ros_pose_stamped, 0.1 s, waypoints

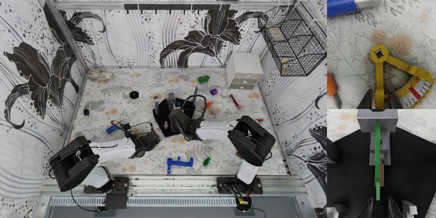R 323 -31 49, 67 16 -72, 23 -97 0, 24. L 195 198 25, 47 27 -84, 48 -88 -1, 21. Camera -125 39 903, 52 1 -86, 0 -100 -1
right_pose: {position: {x: 0.3233, y: -0.0310, z: 0.0486}, orientation: {x: -0.922, y: -0.108, z: -0.370, w: 0.045}}
right_gripper: {position: 0.0243}
left_pose: {position: {x: 0.1950, y: 0.1980, z: 0.0252}, orientation: {x: -0.930, y: -0.236, z: -0.271, w: 0.076}}
left_gripper: {position: 0.0209}

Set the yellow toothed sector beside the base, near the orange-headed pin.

right_pose: {position: {x: 0.3240, y: -0.0305, z: 0.0476}, orientation: {x: -0.920, y: -0.109, z: -0.373, w: 0.049}}
right_gripper: {position: 0.0241}
left_pose: {position: {x: 0.1839, y: 0.1905, z: 0.0518}, orientation: {x: -0.931, y: -0.238, z: -0.268, w: 0.070}}
left_gripper: {position: 0.0216}
